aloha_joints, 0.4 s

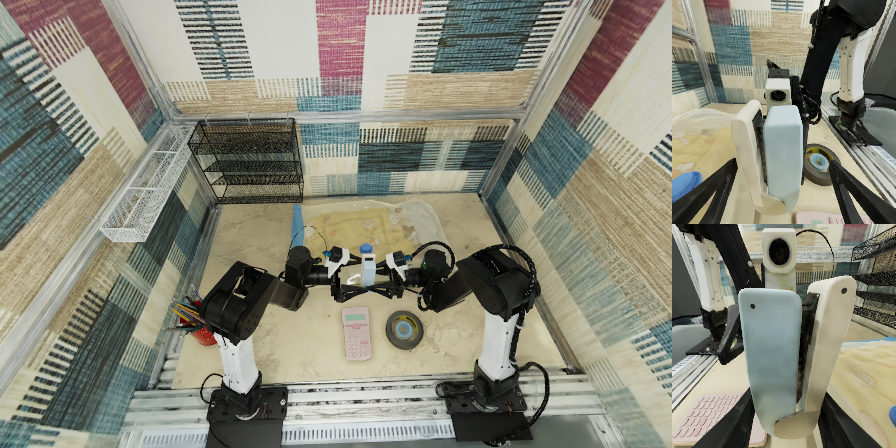R joints 20 113 34 77 -69 0, 288 -32 128, 2 100 -2, 100 -2 -6, 55. L joints -27 107 39 65 65 1, 283 -5 161, -2 -100 -2, -100 2 5, 93. Camera -122 65 874, 64 0 -77, -3 -100 -2
[-0.463, 1.862, 0.676, 1.137, 1.133, 0.010, 0.99, 0.350, 1.973, 0.592, 1.340, -1.213, -0.002, 0.58]

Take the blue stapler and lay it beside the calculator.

[-0.486, 1.870, 0.710, 1.145, 1.101, 0.004, 1.00, 0.351, 1.973, 0.597, 1.341, -1.220, -0.010, 0.51]
